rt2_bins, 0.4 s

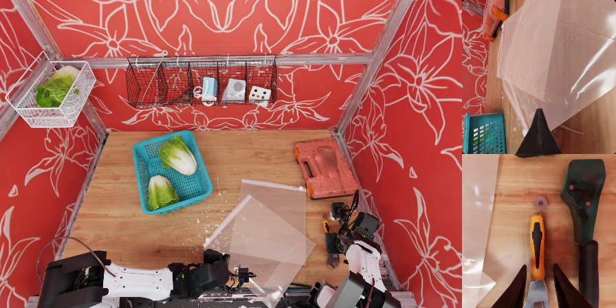R 200 -400 24, 41 -2 -91, -1 -100 1, 40. L 142 -23 48, 59 -47 -66, -75 -2 -66, 0. Camera -92 -48 913, 61 0 -79, -1 -100 -1

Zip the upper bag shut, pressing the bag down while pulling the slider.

0 127 131 161 128 128 128 145 128 127 129 127 128 128 255
